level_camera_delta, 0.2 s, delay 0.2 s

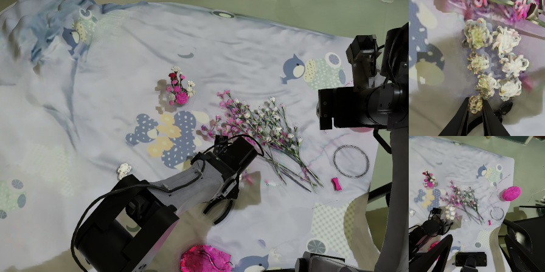R 260 566 328, -2 88 48, 100 0 5, 92. L 31 871 278, 2 97 25, 99 1 -11, 22. Camera 886, 0 90 43, 100 0 0

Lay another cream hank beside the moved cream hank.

R500500500 L485464500500500500498
